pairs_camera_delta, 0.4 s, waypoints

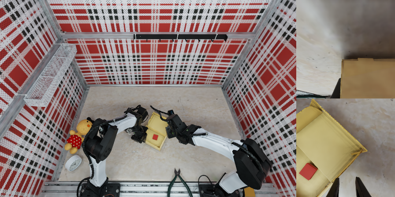R 141 182 891, -13 5 99, 96 -23 14, 26. L -27 264 916, 28 72 63, 49 -67 55, 2. Camera 911, 0 -62 -78

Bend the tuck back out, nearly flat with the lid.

R: position x=-3 y=-32 z=+10 rotation rx=+9.3 ry=-16.0 rz=-17.2 grip=-1 | L: rotation rx=+0.0 ry=-0.1 rz=+0.0 grip=-2
